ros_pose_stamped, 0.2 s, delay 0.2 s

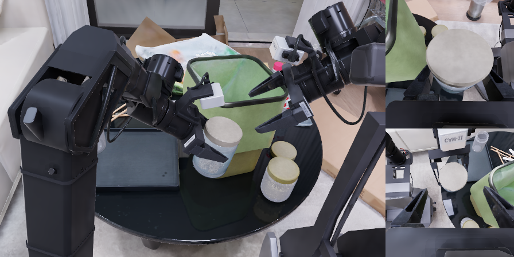R 306 40 369, 4 77 -63, 100 -5 0, 100. L 305 105 275, 7 -81 -58, -100 -9 2, 75. Camera -130 191 719, 73 -5 -68, -1 -100 6
right_pose: {position: {x: 0.3063, y: 0.0402, z: 0.3690}, orientation: {x: -0.656, y: -0.621, z: -0.310, w: 0.296}}
right_gripper: {position: 0.0997}
left_pose: {position: {x: 0.3048, y: 0.1054, z: 0.2747}, orientation: {x: 0.660, y: -0.594, z: 0.335, w: 0.316}}
left_gripper: {position: 0.0747}

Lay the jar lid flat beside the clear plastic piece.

right_pose: {position: {x: 0.3001, y: 0.0488, z: 0.3658}, orientation: {x: -0.647, y: -0.634, z: -0.300, w: 0.298}}
right_gripper: {position: 0.1008}
left_pose: {position: {x: 0.2994, y: 0.0965, z: 0.2832}, orientation: {x: 0.646, y: -0.608, z: 0.336, w: 0.318}}
left_gripper: {position: 0.0522}
